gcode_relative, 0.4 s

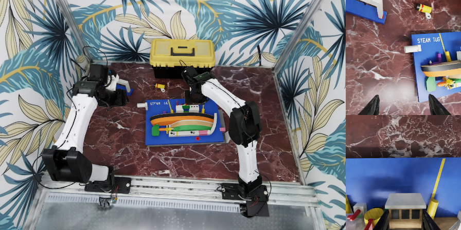R 405 -70 99, 25 2 -97, 10 -100 1, 37. L 311 260 223, 42 -22 -88, -3 -97 23, 61. Camera -179 10 979, 50 2 -87, 5 -100 1

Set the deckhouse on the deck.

T1 G91 G1 X-3.4 Y0.7 Z-0.6 A0.4 B-0.5 C0.1 S0.0
T2 G91 G1 X0.8 Y0.0 Z0.4 A0.0 B-0.2 C0.0 S60.3
